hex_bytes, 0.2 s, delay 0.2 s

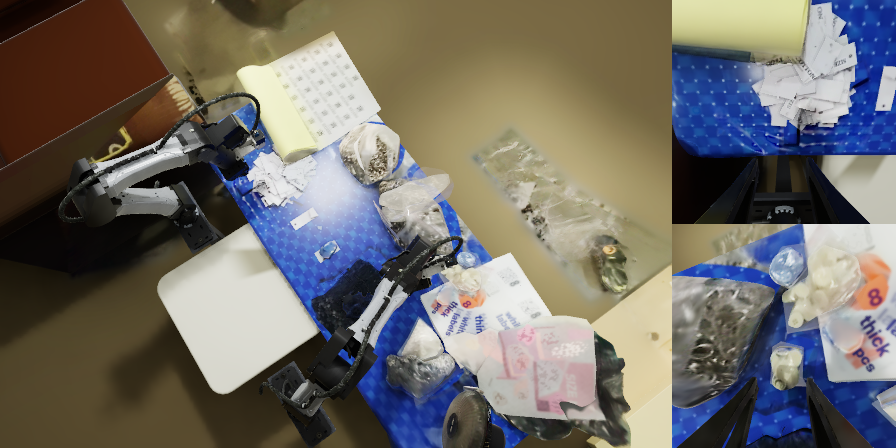R 230 1196 161, 43 89 16, 27 4 -96, 51. L -269 1143 444, 20 97 13, 56 0 -83, 48. Camera 1256, 0 97 24, 100 0 0

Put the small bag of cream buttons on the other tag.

7B38148BD7EA7CD7D275C8008008008008008007BB
